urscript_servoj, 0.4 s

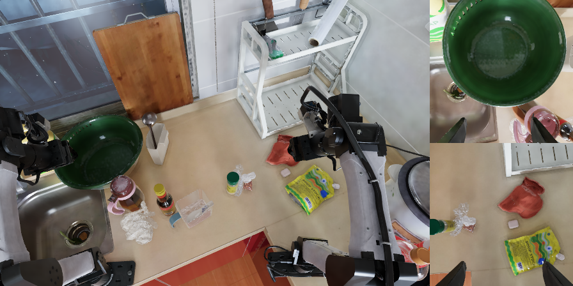R joints -8 69 82 -75 -11 -17, 266 -312 260, 48 13 -87, 21 -98 -3, 74. L joints 18 73 87 -78 11 1, 264 365 270, 48 -4 -88, 22 -96 16, 61. Camera -112 -47 875, 55 -2 -83, -5 -100 -1
servoj([-0.1455, 1.2074, 1.4288, -1.3087, -0.1966, -0.2955]) # right
rq_move(48) # right
servoj([0.3187, 1.2670, 1.5168, -1.3661, 0.1907, 0.0173]) # left
rq_move(86) # left

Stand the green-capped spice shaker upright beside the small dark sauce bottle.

servoj([-0.0555, 1.1128, 1.2417, -1.1941, -0.3049, -0.4134]) # right
rq_move(51) # right
servoj([0.4135, 1.1825, 1.3683, -1.2991, 0.3015, -0.1550]) # left
rq_move(116) # left
